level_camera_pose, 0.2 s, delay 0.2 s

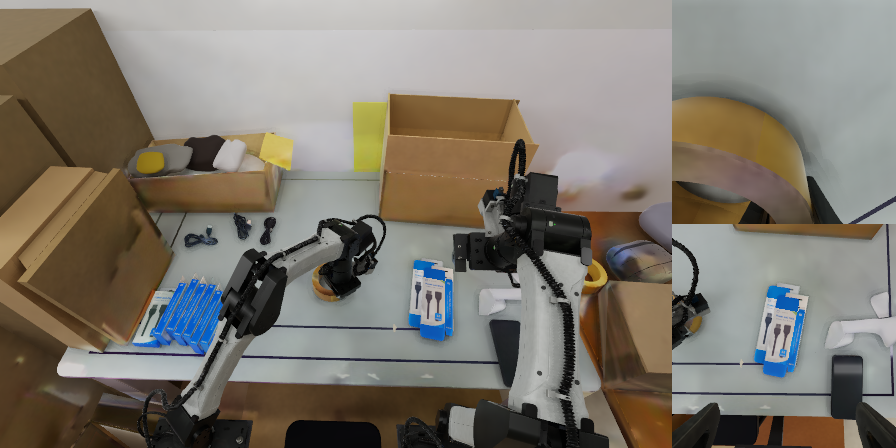R 277 546 393, 0 87 49, 100 2 -3, 94. L 0 833 484, -2 100 0, 55 1 -83, 23. Camera 850, -1 75 66, 100 1 0
R569636348500587549600502497094 L500708371498600500555501417023

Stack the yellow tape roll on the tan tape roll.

R581642353502588548600502494094 L500705371499600499555500416046
